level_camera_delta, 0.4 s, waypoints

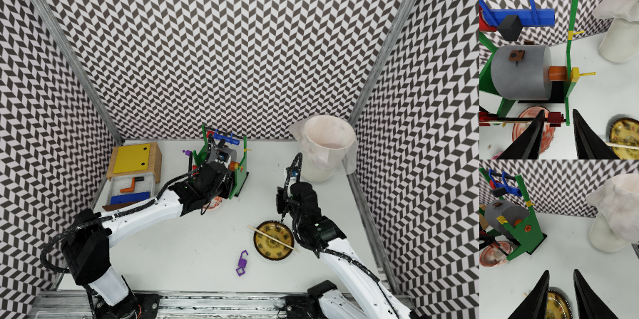R 144 674 419, -14 49 86, 99 0 16, 34. L -61 704 482, 29 61 73, 92 1 -38, 41. Camera 887, -1 78 63, 100 1 0

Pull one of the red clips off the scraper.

R500500500500500500501 L499502501499501500499
